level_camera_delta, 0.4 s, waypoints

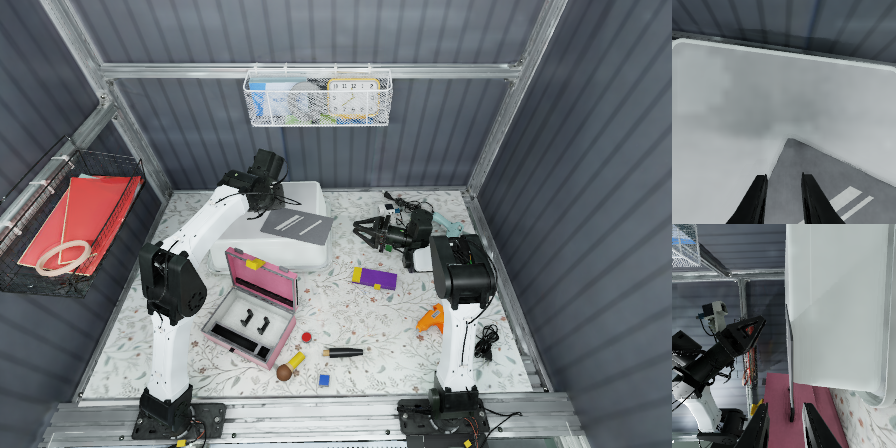R 59 729 593, -95 1 30, 0 100 -4, 22. L -201 672 649, -9 79 61, 99 -1 16, 24. Camera 867, -1 77 64, 100 1 0

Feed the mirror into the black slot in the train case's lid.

R453513519502457501500 L409440376522539487501
